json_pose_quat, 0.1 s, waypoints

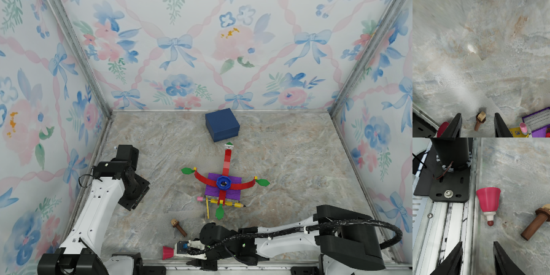R 56 125 45, -2 73 -69, 100 4 2, 36. L 218 300 124, 16 -1 -99, 85 -51 14, 38. Camera -119 70 881, 62 0 -78, 0 -100 0
{"right": {"position": [0.056, 0.125, 0.045], "rotation": [0.281, -0.632, -0.665, -0.280], "gripper": 0.036}, "left": {"position": [0.218, 0.300, 0.124], "rotation": [0.043, 0.867, 0.491, 0.070], "gripper": 0.038}}

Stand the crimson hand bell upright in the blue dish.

{"right": {"position": [0.066, 0.131, 0.041], "rotation": [0.311, -0.609, -0.672, -0.284], "gripper": 0.035}, "left": {"rotation": [0.042, 0.867, 0.492, 0.073]}}
